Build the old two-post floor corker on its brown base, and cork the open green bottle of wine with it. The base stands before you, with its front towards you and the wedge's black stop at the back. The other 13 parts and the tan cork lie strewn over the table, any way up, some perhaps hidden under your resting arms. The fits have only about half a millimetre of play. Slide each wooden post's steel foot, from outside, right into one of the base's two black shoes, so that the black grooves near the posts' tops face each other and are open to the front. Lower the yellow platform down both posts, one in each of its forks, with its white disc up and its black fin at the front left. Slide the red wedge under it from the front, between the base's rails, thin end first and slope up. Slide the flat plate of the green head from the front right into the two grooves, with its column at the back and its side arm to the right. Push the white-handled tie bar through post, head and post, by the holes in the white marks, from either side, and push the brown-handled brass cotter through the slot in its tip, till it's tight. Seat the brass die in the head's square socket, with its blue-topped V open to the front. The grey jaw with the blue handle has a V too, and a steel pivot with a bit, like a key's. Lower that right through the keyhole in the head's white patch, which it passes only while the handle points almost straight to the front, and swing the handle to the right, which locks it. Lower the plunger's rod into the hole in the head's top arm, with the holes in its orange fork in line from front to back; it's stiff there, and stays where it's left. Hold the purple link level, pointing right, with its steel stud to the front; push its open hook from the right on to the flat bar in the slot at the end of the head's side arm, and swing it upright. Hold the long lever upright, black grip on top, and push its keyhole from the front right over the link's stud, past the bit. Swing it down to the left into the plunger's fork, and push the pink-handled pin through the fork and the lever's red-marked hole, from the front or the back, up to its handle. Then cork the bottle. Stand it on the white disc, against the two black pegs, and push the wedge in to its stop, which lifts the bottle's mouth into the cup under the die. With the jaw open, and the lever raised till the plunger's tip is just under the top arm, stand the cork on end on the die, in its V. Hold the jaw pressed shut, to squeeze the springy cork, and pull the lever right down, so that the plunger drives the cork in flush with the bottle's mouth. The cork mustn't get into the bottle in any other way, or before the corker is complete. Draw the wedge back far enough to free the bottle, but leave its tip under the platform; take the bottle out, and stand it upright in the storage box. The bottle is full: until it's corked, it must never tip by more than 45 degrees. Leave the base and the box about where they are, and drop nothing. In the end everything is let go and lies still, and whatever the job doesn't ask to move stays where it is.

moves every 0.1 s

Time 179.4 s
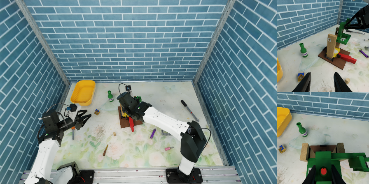C550 R483675374483562577598500522024 L427673353568526569571500430041

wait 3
R499499501
R498499503
R498500505
R499500506
R500500507
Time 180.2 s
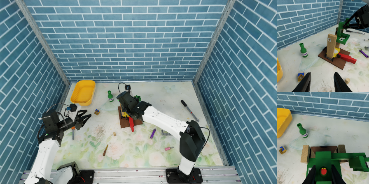C550 R483674376483561577598500522024 L427673353568526569571500430041

R500500507
R500500505
R500500503
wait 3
R500500503
R499500504
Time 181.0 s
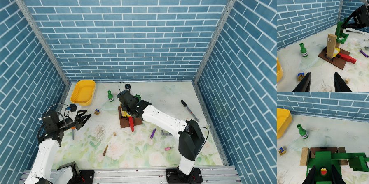C550 R482674377482561577598500522024 L427673353568526569571500430041

R499500506
R499500506
R500500506
R500500506
R500500504
